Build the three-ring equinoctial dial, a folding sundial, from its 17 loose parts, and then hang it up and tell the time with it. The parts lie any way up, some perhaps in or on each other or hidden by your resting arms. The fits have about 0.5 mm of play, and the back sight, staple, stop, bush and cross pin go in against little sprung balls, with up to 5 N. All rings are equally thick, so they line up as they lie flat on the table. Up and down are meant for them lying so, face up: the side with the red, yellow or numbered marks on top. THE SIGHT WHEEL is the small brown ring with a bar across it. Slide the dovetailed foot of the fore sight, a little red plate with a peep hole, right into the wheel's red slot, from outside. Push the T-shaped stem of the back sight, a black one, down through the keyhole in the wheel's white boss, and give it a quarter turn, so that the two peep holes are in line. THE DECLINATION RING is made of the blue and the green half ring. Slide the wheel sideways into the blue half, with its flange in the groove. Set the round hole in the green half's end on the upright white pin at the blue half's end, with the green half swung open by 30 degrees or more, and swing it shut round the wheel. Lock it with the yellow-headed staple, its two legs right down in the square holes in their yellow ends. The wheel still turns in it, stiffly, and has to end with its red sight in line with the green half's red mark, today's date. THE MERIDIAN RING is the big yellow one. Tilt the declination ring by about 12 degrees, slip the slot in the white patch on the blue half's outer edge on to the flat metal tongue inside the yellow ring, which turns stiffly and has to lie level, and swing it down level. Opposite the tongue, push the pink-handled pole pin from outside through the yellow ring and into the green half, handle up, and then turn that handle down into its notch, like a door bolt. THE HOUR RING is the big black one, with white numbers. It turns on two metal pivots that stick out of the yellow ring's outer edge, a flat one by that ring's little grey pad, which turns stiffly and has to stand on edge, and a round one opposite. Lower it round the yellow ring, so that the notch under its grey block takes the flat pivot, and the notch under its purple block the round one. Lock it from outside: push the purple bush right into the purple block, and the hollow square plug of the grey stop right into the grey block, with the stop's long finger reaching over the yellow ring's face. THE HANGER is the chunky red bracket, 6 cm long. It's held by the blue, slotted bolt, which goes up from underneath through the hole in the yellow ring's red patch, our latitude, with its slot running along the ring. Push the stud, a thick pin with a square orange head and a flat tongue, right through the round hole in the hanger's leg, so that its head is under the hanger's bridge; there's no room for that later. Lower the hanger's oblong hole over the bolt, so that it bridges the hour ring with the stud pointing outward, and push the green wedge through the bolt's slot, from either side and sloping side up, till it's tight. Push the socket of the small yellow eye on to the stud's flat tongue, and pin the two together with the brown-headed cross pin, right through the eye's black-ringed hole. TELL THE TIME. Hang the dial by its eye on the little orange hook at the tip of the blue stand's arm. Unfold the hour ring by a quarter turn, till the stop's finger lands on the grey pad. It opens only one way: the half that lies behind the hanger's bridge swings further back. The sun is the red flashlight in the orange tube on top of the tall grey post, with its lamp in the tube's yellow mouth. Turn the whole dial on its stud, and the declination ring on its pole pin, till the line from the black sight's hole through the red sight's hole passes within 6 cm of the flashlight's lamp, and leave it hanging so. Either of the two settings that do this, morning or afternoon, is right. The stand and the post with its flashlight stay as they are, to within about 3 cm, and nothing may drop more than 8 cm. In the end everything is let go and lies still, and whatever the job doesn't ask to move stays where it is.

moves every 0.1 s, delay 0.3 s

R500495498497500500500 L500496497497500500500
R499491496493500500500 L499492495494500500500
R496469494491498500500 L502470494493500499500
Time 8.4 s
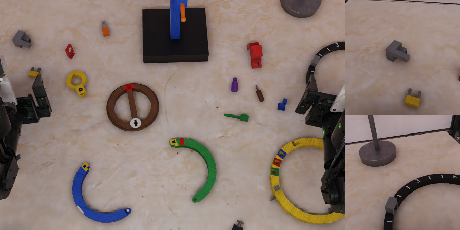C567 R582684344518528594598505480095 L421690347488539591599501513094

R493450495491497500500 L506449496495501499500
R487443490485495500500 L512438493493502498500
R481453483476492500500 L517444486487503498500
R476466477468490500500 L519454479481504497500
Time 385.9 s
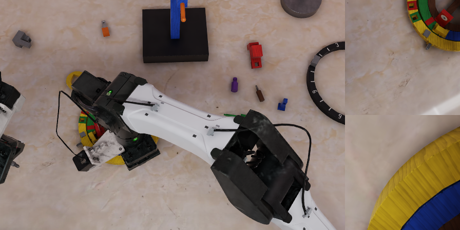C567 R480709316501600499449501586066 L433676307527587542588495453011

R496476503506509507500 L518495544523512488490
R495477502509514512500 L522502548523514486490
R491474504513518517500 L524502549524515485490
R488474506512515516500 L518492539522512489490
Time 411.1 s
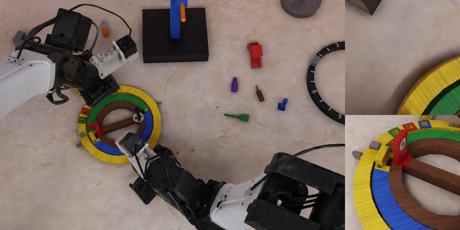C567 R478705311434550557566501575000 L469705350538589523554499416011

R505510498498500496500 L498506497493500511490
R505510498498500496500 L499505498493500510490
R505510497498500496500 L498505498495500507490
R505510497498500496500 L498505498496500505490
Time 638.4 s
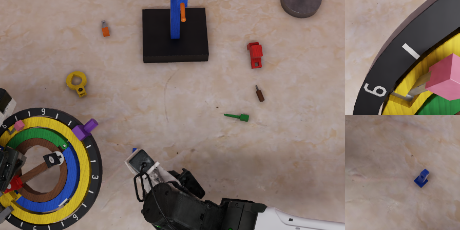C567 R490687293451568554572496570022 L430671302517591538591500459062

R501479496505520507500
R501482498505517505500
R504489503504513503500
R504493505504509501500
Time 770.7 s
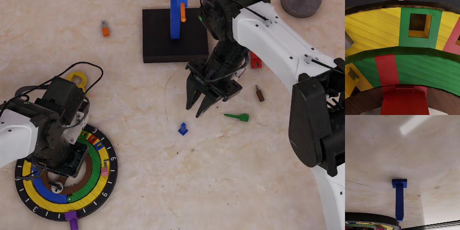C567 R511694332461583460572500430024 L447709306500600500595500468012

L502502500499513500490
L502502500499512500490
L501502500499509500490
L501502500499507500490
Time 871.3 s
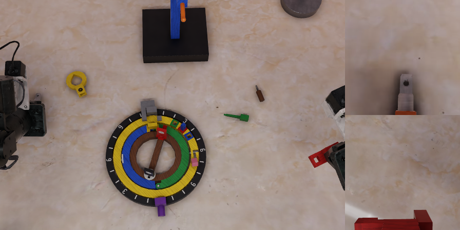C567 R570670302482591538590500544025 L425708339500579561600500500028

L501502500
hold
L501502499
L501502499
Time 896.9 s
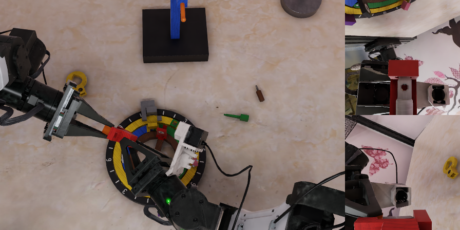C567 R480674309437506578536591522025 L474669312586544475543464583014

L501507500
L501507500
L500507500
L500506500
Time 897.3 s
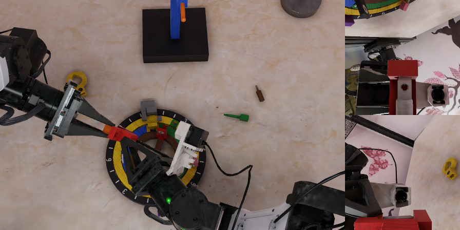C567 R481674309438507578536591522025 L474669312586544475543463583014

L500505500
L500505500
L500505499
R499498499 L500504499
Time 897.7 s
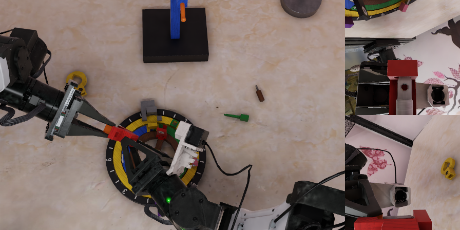C567 R481674309438507578537590521025 L474670312586544475543463583014

R499497499 L500503499
R499497499 L500502499
R499497499 L500502499
R499496499 L500502499
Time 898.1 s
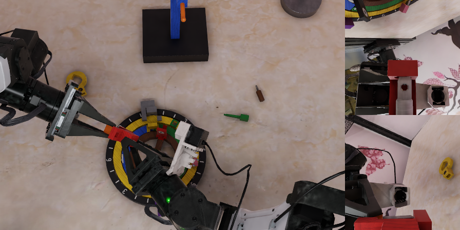C567 R481675309438508578538590521025 L474670312586544475543463583014

R499496499 L500502499
R499496499
R499496499
R499496499
R499496499
R498496499
R498496499 L499500499
R498496500 L498500499
R498496500 L497499499501500501490
R499496500 L497498498
R499496500 L497498498
R499496500 L497498498
R499496500 L497498498
R499497500 L497498498
R499497500 L497498498
R499497500 L497498498
R499497500 L498498499
L498499499
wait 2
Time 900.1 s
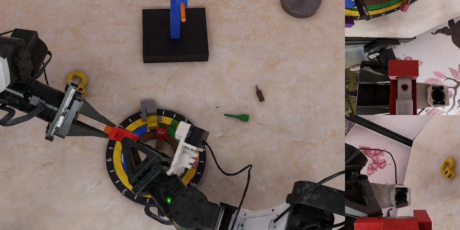C567 R481674309438507578537590521025 L474670312586544475542464583014

hold
hold
hold
hold
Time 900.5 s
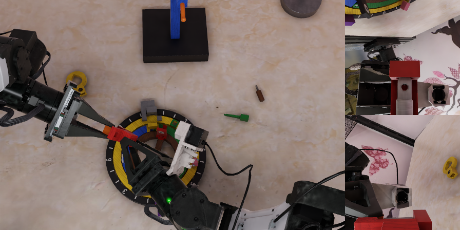C567 R481674309437506577536591522025 L474670312586544475542464583014

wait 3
L500501501
L501501500500500499490
hold
L501501501
L501501501499500498490
hold
L500500501498500497490
L501500501498500497490
L501500500497500497490
L501500500497500498490
L500499500497500498490
L500499500497500499490
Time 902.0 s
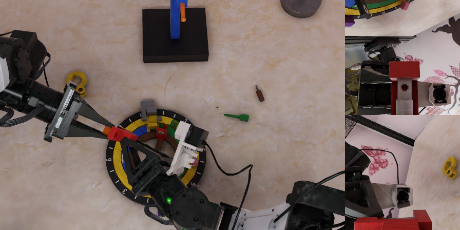C567 R481674309437507578536591522025 L474670312587543475542463582014

hold
L500498500498500499490
R502504500 L500497500
R506511501498502496490 L501495500498500497490
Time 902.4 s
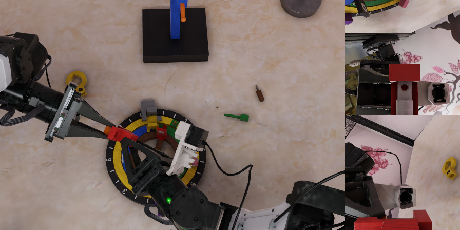C567 R480673309437506577536591522025 L474671312588540474542463583014

R507514503498502494490 L501493500498500497490
R507514502498502494490 L501493499498500496490
R507514502498502494490 L502494499498500496490
R507515502498502494490 L502495499498499496490
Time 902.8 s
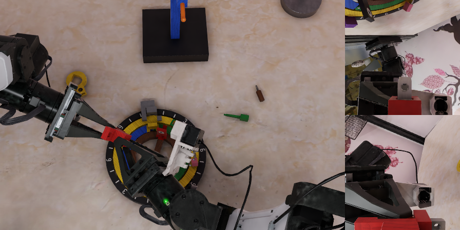C567 R478670308435502576531592524025 L474672312587541472543465583014

R506515502498502494490 L501496500497499496490
R505512503498502495490 L501496500498499497490
R503508502499501497490 L501498502499499497490
R502505501 L500498502
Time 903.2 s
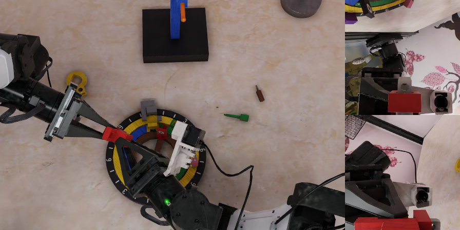C567 R479671308435503576533592524025 L474671311587540471544465583014

R501504501 L500498502499500498490
R500503501
L500501501500501499490
R498500499 L501501499501502500490
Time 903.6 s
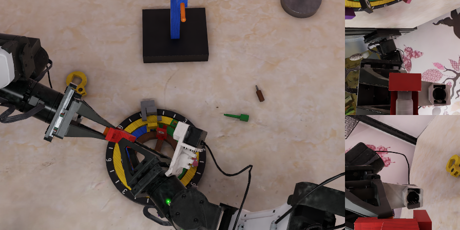C567 R480673308436506577536591522025 L474670311588537471542466584014

R498500499
R498500499 L501501499501503501490
R498500499
R498500499 L501502499501503501490
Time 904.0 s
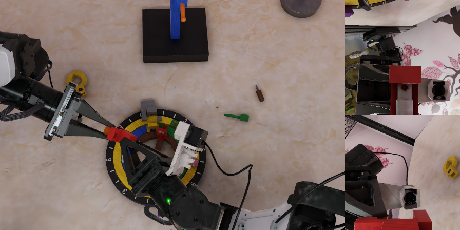C567 R480674308437507577536591522025 L474670311589536470542465584014

R498500498 L500502499502502501490
R498500498 L500502499502502501490
R498500498 L499502500
R498500499 L498502501501500501490
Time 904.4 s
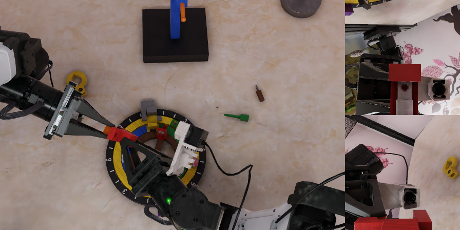C567 R480674309437507577536591522025 L474670312588535469543465583014

R498500499 L498502501
R498500499 L499502501500499501490
R498500499 L499502500
R498500499 L499502500500498501490
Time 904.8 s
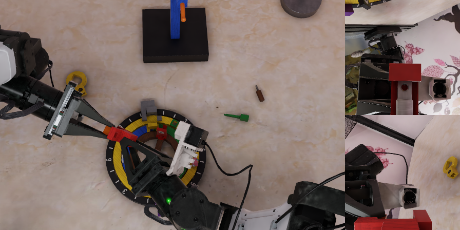C567 R480674309437506577536591522025 L474670311588535469543465583014

R498500499 L499502500
L500502500
R499499499 L499501500500498500490
R499497499
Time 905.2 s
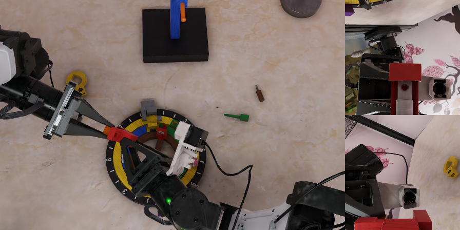C567 R480674309437506577536591522025 L474670311588535469543465583014

R500497500 L499498500501498499490
R500497500 L499497500
R500497500 L500498501500498499490
R500497500 L500498501
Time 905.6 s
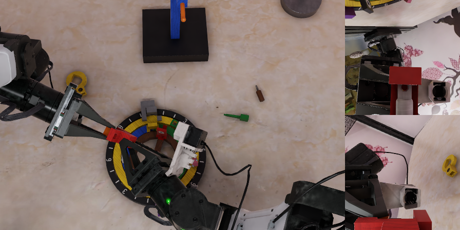C567 R480674308436507577536590522025 L474671311588536470542466584014

R500497500 L500499501499498499490
R500497501
R500498500
R501498501 L501499500
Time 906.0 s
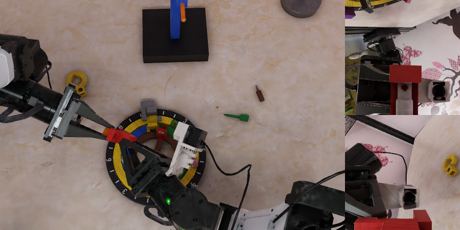C567 R480674308436507577536590522025 L474671311589536471542466584014

L501500500500501499490
L502499500
L502499500501502500490
hold
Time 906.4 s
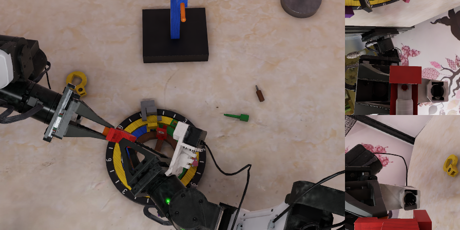C567 R480674308436507577536591522025 L474671311589536472540466585014

hold
L501499500501503500490
L501499501501503500490
L501500501501503501490
L500503501
L500505500500503501490
L500505500500503502490
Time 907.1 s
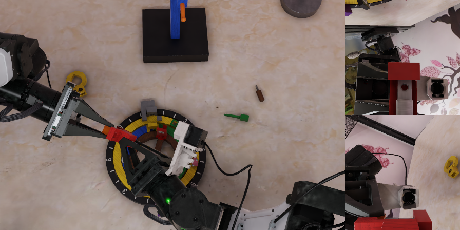C567 R480674308437506577536591522025 L474670312589535471541465584014

L500504500501503502490
L500502499
hold
hold
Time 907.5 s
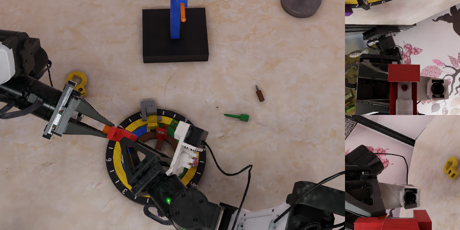C567 R480674309437506577536591522025 L474670312589535470542465584014

hold
hold
hold
L501499500
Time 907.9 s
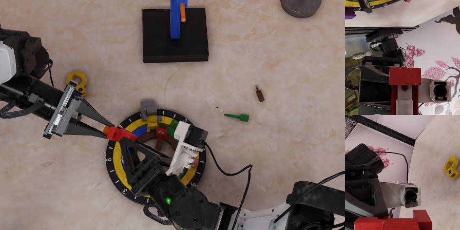C567 R480674309437506577536591522025 L474670312588537469544465582014

L501499501
hold
hold
L500499501499498499490
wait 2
L500500501499497499490
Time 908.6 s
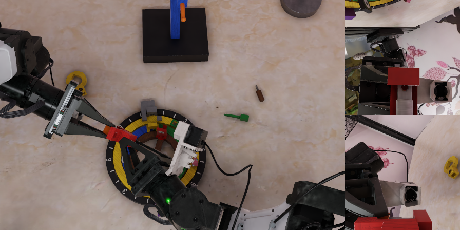C567 R480674309437506577536591522025 L474670312587537468545464582014

L499500501499497499490
L500499501499497498490
L500498500500497498490
L501497500501497498490
L500497500
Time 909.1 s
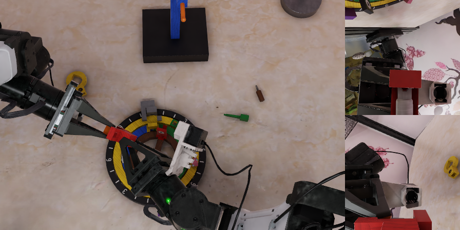C567 R480674309437506577536591522025 L474671312588537469544466583014

L500497500
L499498500499498499490
hold
hold
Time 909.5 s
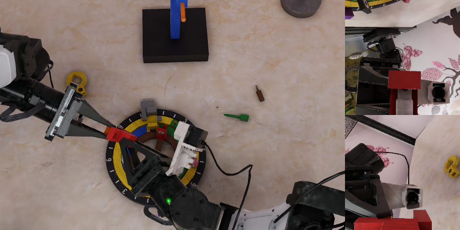C567 R480674308436506577536591522025 L474671312588536470542465584014

L500499499499498499490
hold
L499500499500500500490
hold
